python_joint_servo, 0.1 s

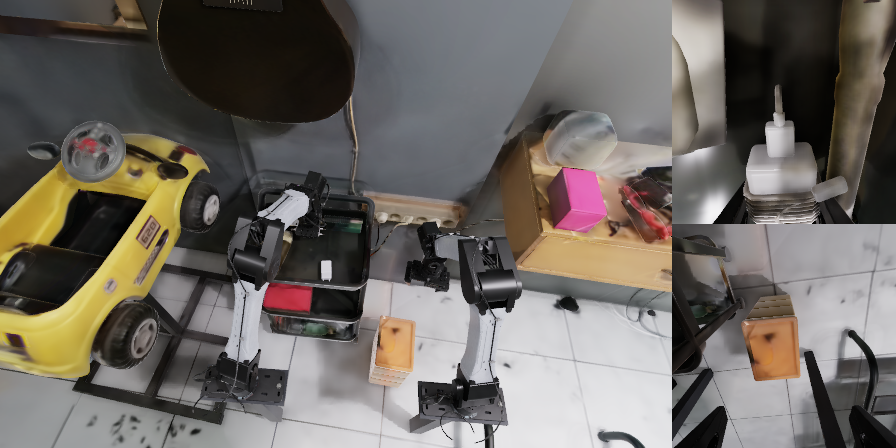R joints 10 121 67 -37 0 21, 338 -208 -52, -1 0 -100, -19 -98 0, 83. L joints -15 129 98 -47 -2 -101, 467 155 25, 23 -2 -97, 97 -6 23, 43. Camera -163 36 992, 56 4 -83, 8 -100 1
right.servo_j([0.182, 2.111, 1.163, -0.642, 0.002, 0.365])
right.gripper.move(0.083)
left.servo_j([-0.261, 2.244, 1.713, -0.814, -0.039, -1.764])
left.gripper.move(0.043)

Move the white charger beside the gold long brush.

right.servo_j([0.182, 2.111, 1.163, -0.642, 0.002, 0.366])
right.gripper.move(0.084)
left.servo_j([-0.260, 2.242, 1.710, -0.813, -0.044, -1.765])
left.gripper.move(0.032)
